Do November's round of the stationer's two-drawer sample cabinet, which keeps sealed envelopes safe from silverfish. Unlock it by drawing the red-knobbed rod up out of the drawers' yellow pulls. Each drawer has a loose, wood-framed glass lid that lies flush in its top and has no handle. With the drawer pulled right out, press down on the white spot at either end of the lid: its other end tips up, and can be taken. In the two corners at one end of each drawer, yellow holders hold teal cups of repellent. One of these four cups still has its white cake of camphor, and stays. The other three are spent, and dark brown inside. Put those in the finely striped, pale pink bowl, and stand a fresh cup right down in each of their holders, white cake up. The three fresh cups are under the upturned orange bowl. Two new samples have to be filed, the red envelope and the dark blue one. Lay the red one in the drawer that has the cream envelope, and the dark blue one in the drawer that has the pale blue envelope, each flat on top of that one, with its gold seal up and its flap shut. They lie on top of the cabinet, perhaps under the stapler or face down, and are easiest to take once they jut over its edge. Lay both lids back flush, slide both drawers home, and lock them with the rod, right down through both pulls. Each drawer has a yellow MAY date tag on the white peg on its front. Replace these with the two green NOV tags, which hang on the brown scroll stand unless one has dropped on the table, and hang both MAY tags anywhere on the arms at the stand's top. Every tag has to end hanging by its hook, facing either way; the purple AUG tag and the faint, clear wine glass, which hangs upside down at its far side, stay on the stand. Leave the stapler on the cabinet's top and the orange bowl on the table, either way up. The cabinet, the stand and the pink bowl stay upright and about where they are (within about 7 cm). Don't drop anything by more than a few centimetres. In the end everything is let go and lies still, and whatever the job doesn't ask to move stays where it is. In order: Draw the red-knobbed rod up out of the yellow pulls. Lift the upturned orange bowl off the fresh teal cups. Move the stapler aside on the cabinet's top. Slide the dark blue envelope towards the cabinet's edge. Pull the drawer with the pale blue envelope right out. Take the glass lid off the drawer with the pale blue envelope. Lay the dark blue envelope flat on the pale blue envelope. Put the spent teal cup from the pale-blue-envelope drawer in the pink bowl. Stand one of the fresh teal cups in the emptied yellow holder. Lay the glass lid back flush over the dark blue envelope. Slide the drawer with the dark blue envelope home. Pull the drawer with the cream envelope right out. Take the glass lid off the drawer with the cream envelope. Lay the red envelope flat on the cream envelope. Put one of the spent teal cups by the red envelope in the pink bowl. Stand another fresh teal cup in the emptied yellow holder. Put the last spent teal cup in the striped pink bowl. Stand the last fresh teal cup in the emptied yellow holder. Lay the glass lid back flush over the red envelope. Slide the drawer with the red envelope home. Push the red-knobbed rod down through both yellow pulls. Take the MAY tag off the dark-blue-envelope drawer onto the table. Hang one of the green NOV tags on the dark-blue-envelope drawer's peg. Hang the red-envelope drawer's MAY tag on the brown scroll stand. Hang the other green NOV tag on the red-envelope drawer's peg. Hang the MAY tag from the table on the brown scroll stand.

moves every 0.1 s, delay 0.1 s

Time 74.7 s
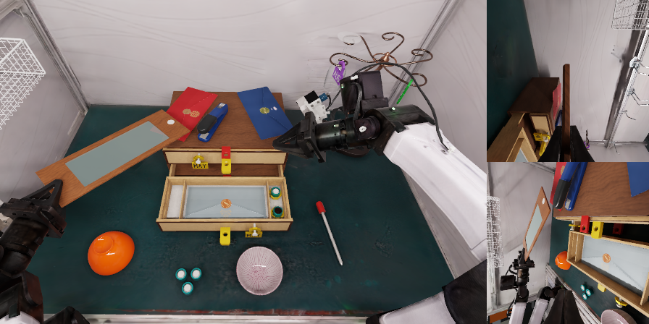C552 R517615346415551515552585509000 L408618325507508599505400507006

R473542506498482511500
R479524504500487510500
R483512501501490509500
R487501496501492508500
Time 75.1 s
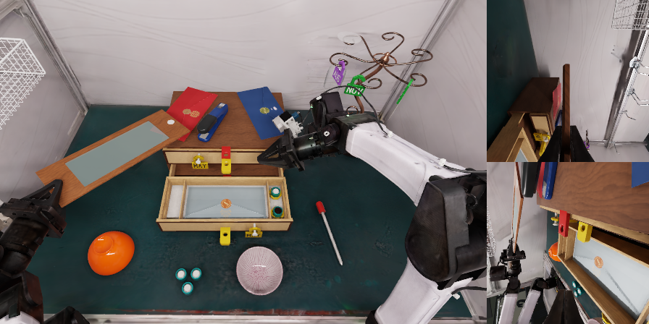C552 R513630350412547502547587511000 L408618325507508599505400507006

R489494495501494507500
R491491494501495506500
R491492493500495505500
R492492493500496505500
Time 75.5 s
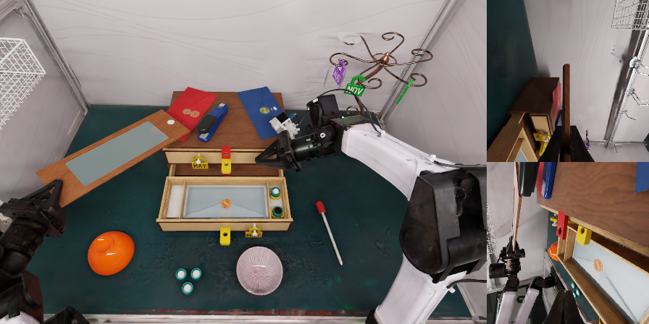C552 R512630351411546502546588514000 L408618325507508599505400507006

R492493493499496505500
R494495493499497504500
R496497496499498502500
R498499498
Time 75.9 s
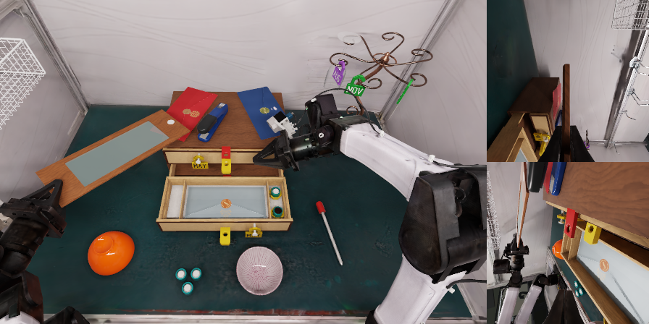C552 R510628349409542499542590515000 L408618325507508599505400507006

hold
hold
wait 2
R504502505502503492540
R508503509505505485540
